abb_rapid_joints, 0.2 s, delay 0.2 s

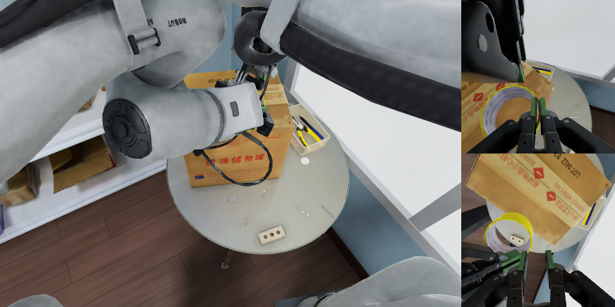R joints 14 -19 -4 -119 -1 99 -25, 447 -154 425, 0 0 -100, 61 -79 0, 31. L joints -56 -17 26 -132 137 197 -119, 397 -136 376, 51 -62 -59, -77 -63 0, 8. Camera 8 2 838, 54 -11 -84, -18 -98 1
T_ROB_R: MoveAbsJ [14.4,-19.5,-3.8,-118.7,-1.3,99.3,-25.0], vmax, fine, tool0;
T_ROB_R: g_MoveTo 30.7;
T_ROB_L: MoveAbsJ [-55.6,-16.8,25.6,-132.0,137.3,196.8,-119.2], vmax, fine, tool0;
T_ROB_L: g_MoveTo 8.5;

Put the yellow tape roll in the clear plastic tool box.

T_ROB_R: MoveAbsJ [14.8,-19.4,-4.3,-118.7,-1.3,99.3,-25.0], vmax, fine, tool0;
T_ROB_R: g_MoveTo 30.5;
T_ROB_L: MoveAbsJ [-57.2,-16.8,25.8,-131.4,136.2,196.4,-118.0], vmax, fine, tool0;
T_ROB_L: g_MoveTo 0.4;
